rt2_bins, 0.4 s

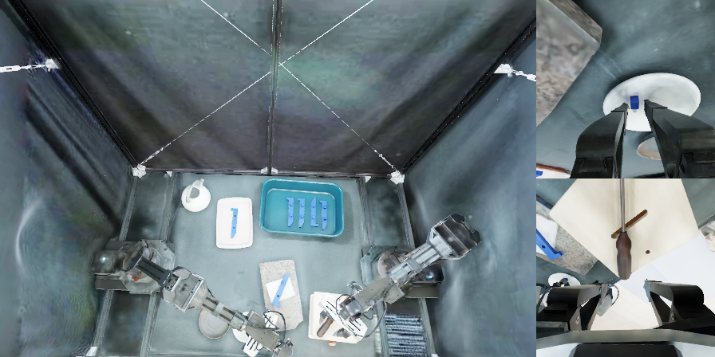R -204 -196 174, -27 24 -93, -67 -75 0, 46. L -200 52 20, 18 29 -94, -84 54 1, 14. Camera -219 19 1258, 45 -1 -89, 2 -100 2

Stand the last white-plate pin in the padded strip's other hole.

0 128 128 128 128 128 128 64 128 128 128 128 129 129 226
